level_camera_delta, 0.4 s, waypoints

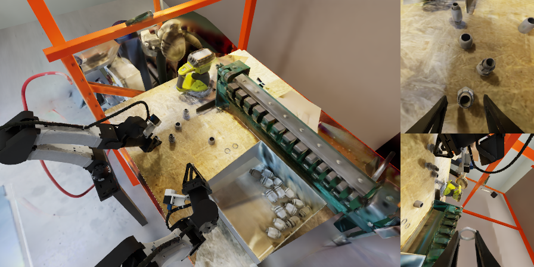R -23 671 316, -26 1 97, -37 -92 -9, 25. L -190 829 530, 47 73 50, 72 1 -69, 57. Camera 875, 1 83 56, 100 -1 0

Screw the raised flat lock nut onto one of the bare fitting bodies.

R500500500500500500475 L504510502501500498501
